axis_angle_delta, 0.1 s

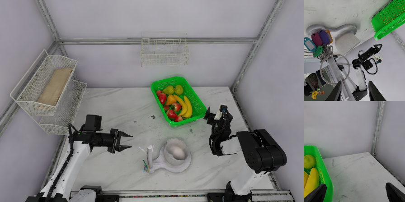R 424 -325 153, 95 -30 -6, -30 -95 3, 92. L 218 153 195, 19 -83 -52, 85 -12 51, 40. Camera -127 58 889, 65 -1 -76, -1 -100 0

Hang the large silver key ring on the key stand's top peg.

right position: 0.0 0.0 0.0
left position: -0.6 1.0 1.1; rotation: -0.88 0.02 0.47 1.7; gripper: 4.0
